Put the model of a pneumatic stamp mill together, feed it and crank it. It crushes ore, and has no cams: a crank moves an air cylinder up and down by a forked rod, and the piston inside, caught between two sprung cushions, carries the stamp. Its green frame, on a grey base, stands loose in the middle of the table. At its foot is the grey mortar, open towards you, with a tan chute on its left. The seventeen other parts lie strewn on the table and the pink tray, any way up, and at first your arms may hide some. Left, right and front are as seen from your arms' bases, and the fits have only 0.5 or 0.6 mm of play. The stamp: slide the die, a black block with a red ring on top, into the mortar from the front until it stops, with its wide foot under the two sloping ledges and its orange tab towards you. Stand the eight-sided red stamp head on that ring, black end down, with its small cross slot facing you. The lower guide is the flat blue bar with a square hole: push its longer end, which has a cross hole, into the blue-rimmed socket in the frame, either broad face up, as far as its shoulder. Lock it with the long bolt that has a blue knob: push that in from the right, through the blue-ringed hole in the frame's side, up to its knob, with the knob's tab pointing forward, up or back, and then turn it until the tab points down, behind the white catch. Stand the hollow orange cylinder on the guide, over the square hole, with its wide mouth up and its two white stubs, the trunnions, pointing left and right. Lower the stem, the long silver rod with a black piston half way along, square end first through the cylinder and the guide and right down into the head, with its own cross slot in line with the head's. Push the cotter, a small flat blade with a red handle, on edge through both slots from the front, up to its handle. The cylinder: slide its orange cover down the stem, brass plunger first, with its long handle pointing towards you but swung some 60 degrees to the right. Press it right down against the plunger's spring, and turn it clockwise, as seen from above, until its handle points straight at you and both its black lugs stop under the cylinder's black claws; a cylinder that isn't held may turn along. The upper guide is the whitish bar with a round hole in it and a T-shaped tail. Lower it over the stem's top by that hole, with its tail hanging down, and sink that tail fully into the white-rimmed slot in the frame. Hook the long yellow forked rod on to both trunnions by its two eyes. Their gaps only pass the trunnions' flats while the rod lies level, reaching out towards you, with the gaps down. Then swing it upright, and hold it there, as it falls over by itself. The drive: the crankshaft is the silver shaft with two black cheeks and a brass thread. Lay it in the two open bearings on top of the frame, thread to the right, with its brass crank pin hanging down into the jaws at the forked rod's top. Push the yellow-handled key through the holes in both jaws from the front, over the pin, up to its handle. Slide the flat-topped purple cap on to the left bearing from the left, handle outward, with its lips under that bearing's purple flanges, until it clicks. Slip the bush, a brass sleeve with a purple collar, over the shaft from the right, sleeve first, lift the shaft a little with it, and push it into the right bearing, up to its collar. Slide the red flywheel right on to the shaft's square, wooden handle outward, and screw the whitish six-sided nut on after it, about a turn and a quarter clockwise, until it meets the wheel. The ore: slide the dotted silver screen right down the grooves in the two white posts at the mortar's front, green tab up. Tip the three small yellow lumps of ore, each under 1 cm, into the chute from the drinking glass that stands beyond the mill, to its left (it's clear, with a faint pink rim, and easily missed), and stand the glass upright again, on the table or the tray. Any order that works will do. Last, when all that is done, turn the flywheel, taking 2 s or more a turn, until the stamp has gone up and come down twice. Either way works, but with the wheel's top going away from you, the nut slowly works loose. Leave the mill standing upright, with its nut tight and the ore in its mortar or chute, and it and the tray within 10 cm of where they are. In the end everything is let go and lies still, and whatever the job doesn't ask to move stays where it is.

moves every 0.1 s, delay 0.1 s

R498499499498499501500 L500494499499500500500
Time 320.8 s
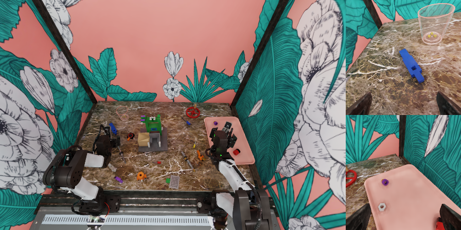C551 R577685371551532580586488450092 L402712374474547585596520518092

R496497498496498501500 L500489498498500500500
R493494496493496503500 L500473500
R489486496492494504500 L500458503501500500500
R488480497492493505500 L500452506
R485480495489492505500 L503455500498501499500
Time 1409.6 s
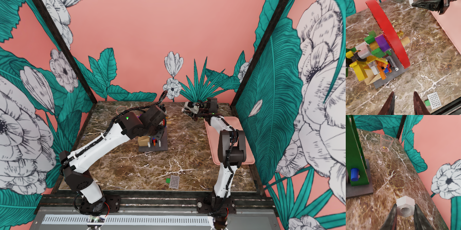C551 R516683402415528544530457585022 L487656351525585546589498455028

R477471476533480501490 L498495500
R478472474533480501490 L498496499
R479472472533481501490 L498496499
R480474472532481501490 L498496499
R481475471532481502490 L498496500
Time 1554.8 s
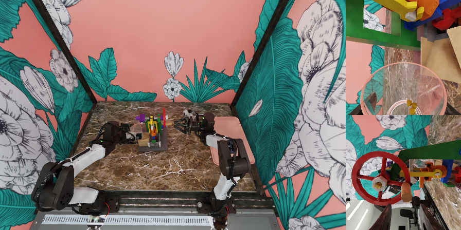C551 R503671373401504510504600505038 L443697371535558573505577436079

L496499502506496524500
L496497502506496522500
L495496503505497518500
L494497503505497515500
L494499502503497511500
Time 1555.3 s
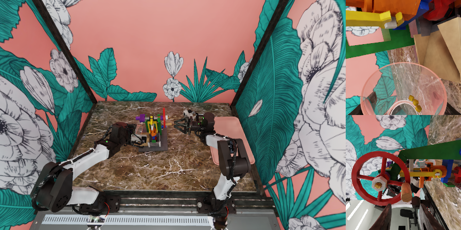C551 R503671373401504510504600505038 L445697370518560578482580443079

L495499502502497508500
L496499502502498505500
L497499502501498503500
L498499502
L499500501
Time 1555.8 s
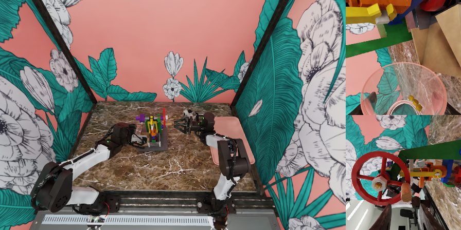C551 R503671373401504510504600505038 L444697370513560579477580444079

L499500502
hold
L499499502
hold
hold
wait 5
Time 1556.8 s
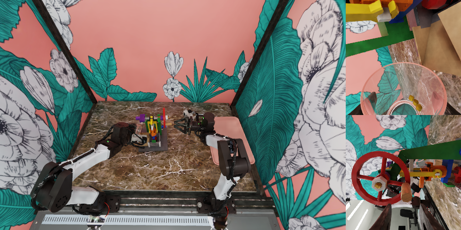C551 R503671373401504510504600505038 L444696370512559580477580444079

hold
L500502500
L501502500500500503500
L502503500500500505500
L504504499501500510500
L504505499502499515500
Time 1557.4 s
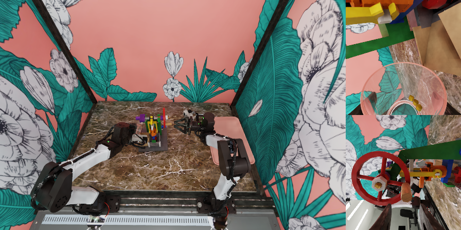C551 R503671373401504510504600505038 L445696370510558580475580445079

L503504498503499519500
L502501499505498522500
L500498499506497523500
L499496500507497524500
L498497500507496523500
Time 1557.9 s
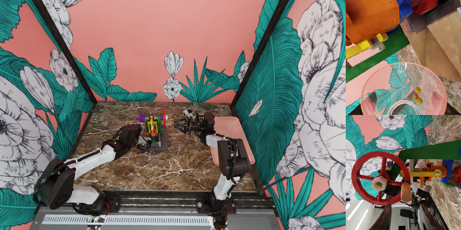C551 R503671373401504510504600505038 L449696369500555584456575451079

L497497500507496523500
L498498501507496521500
L498497502507496519500
L497496503506496515500
L497496503505496512500
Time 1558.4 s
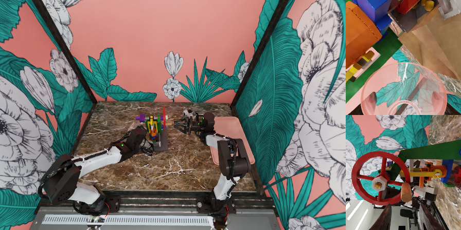C551 R503671373401504510504600505038 L451696368487547587438565455079

L496497503504496509500
L496499503504497507500
L496501502503497505500
L496502501502498503500
L497503501
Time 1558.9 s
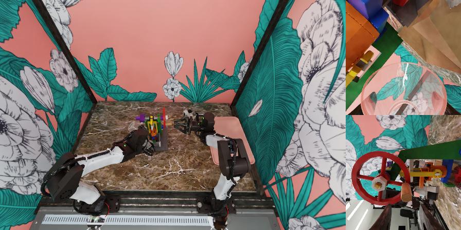C551 R503671373401504510504600505038 L451695369481542589433561457079

L497504500
L496505500
L496505500
L496505500
L496505500
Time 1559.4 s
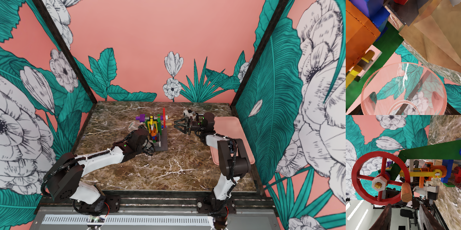C551 R503671373401504510504600505038 L451694369481541589433561458079

L496505500
L496506500
L497506499
L497505499
L497505498
L497505498
